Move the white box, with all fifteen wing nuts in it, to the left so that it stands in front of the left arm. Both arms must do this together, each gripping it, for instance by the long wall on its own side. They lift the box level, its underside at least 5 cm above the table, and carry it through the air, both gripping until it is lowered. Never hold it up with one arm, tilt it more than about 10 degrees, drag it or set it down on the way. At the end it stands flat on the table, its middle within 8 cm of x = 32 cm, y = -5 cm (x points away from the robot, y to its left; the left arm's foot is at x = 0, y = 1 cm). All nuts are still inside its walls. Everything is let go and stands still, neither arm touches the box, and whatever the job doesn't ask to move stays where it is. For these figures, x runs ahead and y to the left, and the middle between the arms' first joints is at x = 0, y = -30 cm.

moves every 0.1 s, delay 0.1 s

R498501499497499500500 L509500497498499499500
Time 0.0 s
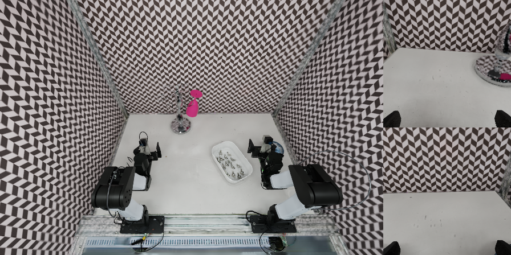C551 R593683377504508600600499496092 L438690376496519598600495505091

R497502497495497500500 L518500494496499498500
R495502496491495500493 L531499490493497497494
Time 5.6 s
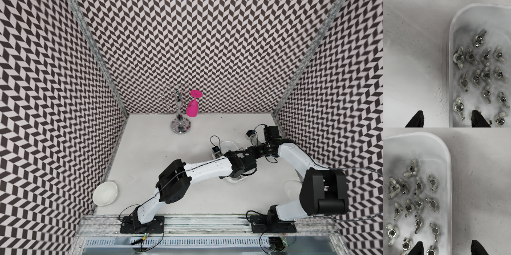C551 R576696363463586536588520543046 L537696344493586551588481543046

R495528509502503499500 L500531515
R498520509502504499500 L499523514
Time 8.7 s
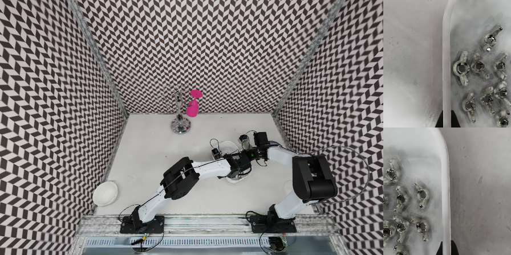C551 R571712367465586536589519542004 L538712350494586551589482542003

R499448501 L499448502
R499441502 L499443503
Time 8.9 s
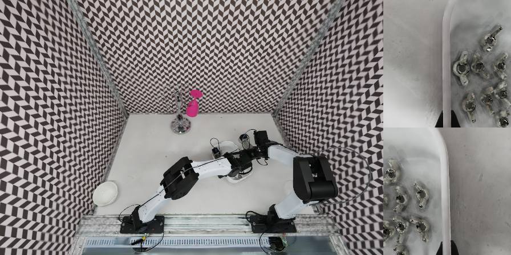C551 R572709367465587535589519541004 L539709350493587550588482543003

R498453500 L497454503
R497466500503500502497 L496466502
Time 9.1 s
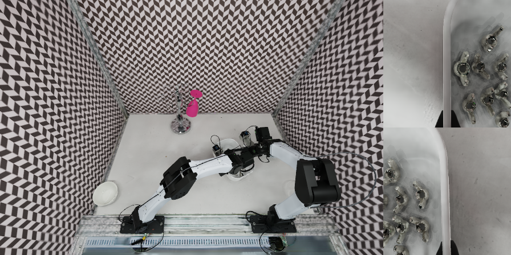C551 R572703367466587535589518541004 L539703350493587550588482544003

R496476499503499502497 L496476501
R496479500503499502497 L496479501
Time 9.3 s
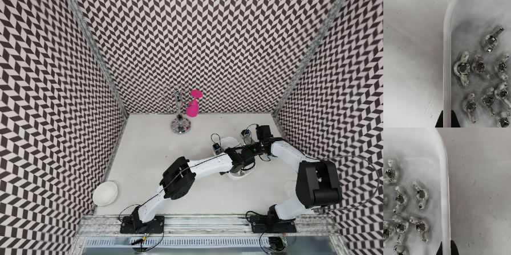C551 R572701367466587535589518541004 L539701350493587550588482544003

R497479500503500502497 L497479501
R497479500503500502497 L496479501
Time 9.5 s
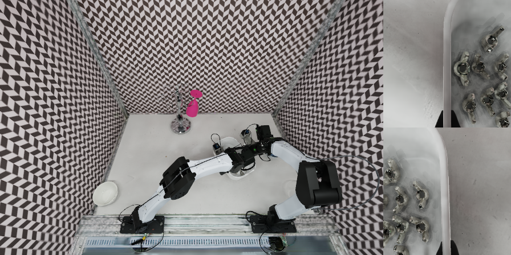C551 R572701367466587535590518541004 L539701350493587550588482544003

R497480501503499502497 L497481502
R497485502503499502497 L497485503
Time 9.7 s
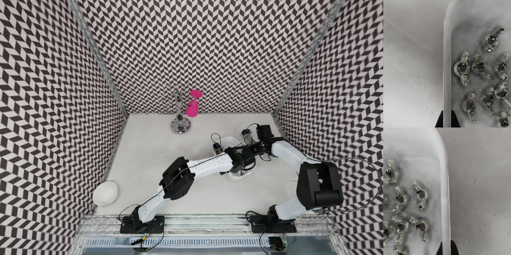C551 R572699367467587535590518540004 L539699350493586550588482543003

R497491504502499502497 L498491502
R497497503 L499496501
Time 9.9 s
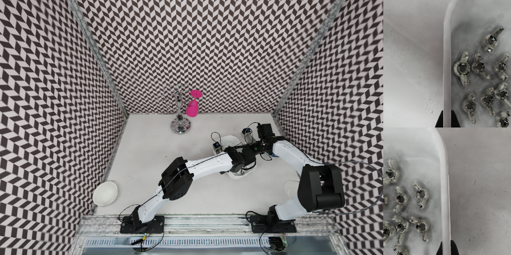C551 R572697367466587536590518541004 L539697350493586551588481543003

R497499502 L500498501
R498499502
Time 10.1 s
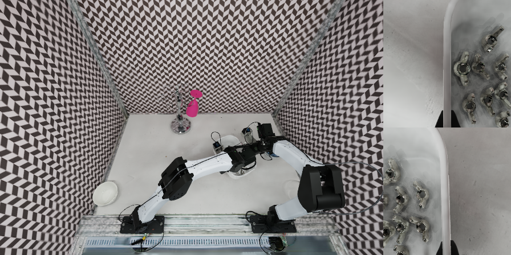C551 R572696367466587536590518541004 L539697350493586551588481543003

R498499502
R498500502
R489495502 L492495501
R481491502 L483491501
R468491502 L469491501
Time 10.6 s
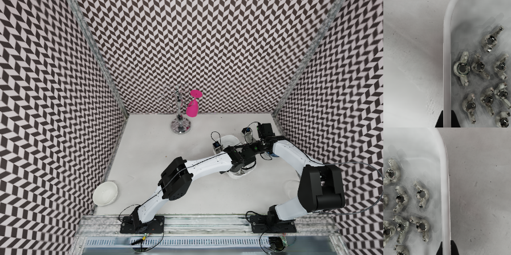C551 R570695367465586536589518542004 L538696350493585552588481543003

R461493502 L460493501
R461497502 L460497502
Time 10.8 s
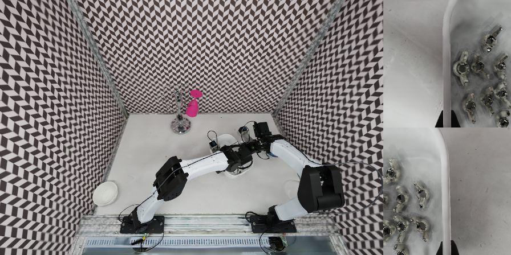C551 R564693367463586536588520543004 L531693350492585552588482543003

R463500504500504499497 L462502503
R462504505500503498497 L463505505499501497497
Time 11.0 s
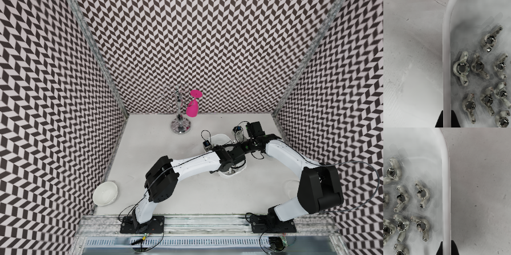C551 R556692366462586536587520544004 L524691349491585552588483543003

R463507506500503498497 L464508506499501497497
R463507505500503498497 L463508505499501497497
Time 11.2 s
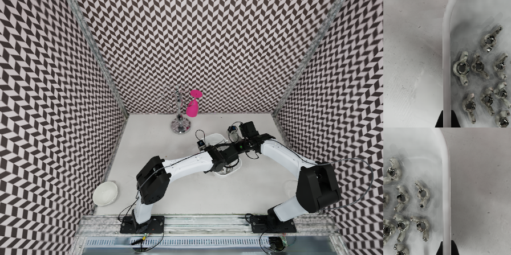C551 R549691366462585536587520544004 L516691349491585552588483543003

R463507505500504497497 L463507505499501497497
R464507504500504497497 L463507504499501497497
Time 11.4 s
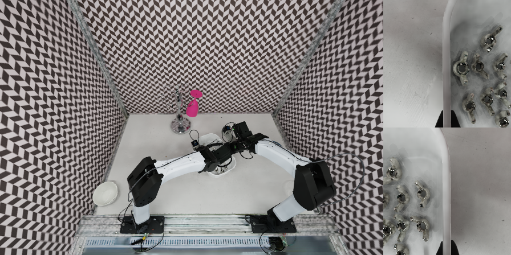C551 R542692367462585536587520544004 L509691349491585552588483543003

R463507505500504497497 L463506505499501497497
R463507505500504497497 L462507504499501497497
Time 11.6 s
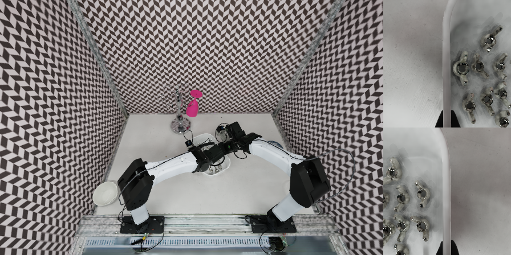C551 R536691367462585536587520544004 L504691349491585552588483543003

R464508505501504497497 L463508504499501497497
R465508505501504496497 L463508504499502497497
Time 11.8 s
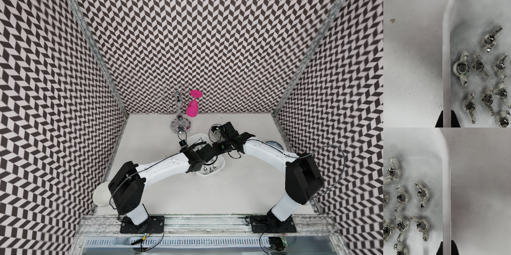C551 R527691367462585535587521544004 L495691349491585552588483544003

R465508505501504496497 L463507504499502497497
R466507506501504496497 L464507505499502497497
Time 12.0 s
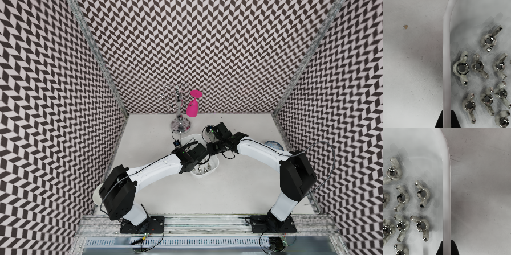C551 R522692366462585535587521544004 L489691349491585552589483543003

R466508505501504496497 L464507504499502497497
R466508505501504496497 L464507504499502496497
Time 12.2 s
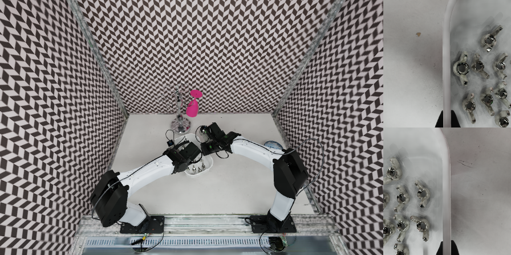C551 R513692367461585535587521545004 L480691349490585552589484544003

R467508505501504495497 L465508504499502496497
R466508505501504495497 L465507504499502496497
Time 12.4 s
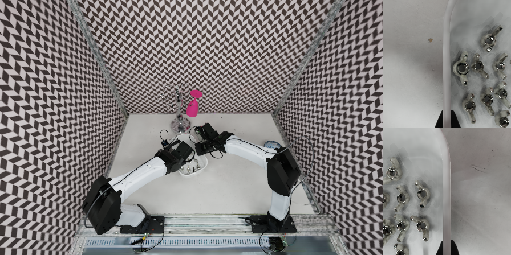C551 R505692367461585535587522545004 L473691349490585552588484544003

R467508505502504495497 L465507505499502496497
R468508506502504495497 L466507505499502496497
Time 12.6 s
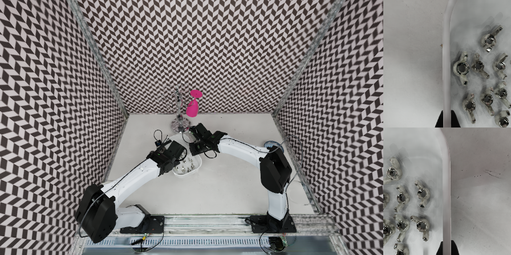C551 R498692367461585534587522545004 L465691349490585551588484544003

R468508506502504495497 L466507506500502496497
R467508507503504494497 L465508506500502495497
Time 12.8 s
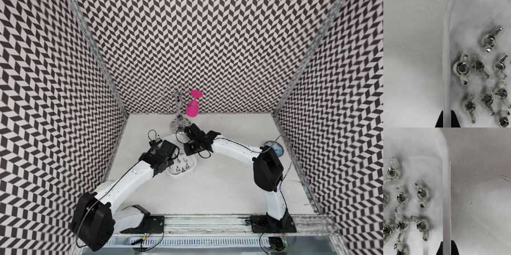C551 R491692367461586534587522545004 L458691349490586551588485544003

R468508507503505494497 L466508506500503495497
R469513507503505495497 L467512507501503495497
